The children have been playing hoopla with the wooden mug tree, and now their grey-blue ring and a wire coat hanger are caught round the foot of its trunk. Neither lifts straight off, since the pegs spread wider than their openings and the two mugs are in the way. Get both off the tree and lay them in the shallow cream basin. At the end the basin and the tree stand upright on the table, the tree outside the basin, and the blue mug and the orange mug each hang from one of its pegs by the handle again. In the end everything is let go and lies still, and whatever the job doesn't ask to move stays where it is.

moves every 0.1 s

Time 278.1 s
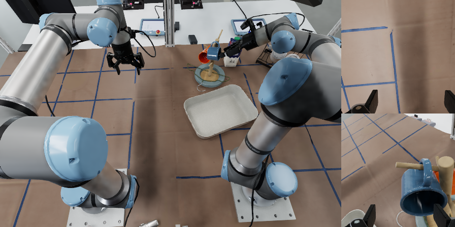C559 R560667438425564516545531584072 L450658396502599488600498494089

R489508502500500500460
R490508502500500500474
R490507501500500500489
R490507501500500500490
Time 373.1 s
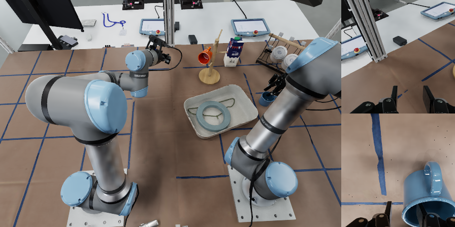C559 R636722416450587498504500400037 L489674449534556576586515450038

R496505499
R496504499
R496504499
R496504499
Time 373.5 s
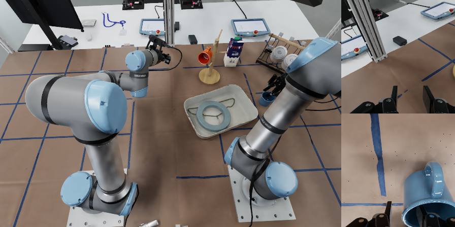C559 R636723416450587498504500400037 L489674449534556576586515450038

R496504500
R497504500
R497504500
R497504500
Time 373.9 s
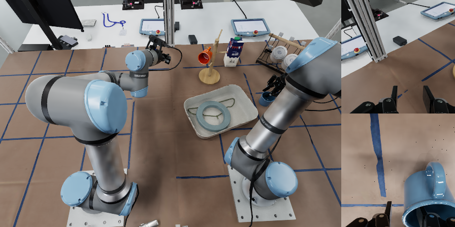C559 R635724416450587498504500400037 L489674449534556576586515450038

R497503499
R498502499
R498501499500500500462
R499500499500500500462
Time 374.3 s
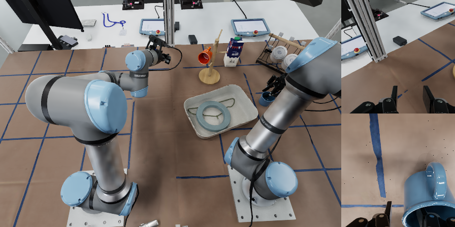C559 R635724416450587498504500400037 L489674449534556576586515450038

R499500500500500500462
R499499500
R500499500500500500471
R500499500500500500486
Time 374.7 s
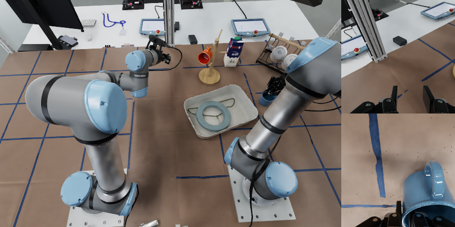C559 R635724416450587498504500400012 L489674449534556576586515450038

R500499500500500500488
R500499500500500500488
R500497500500500500488
R500496500
R500483500
R500471500
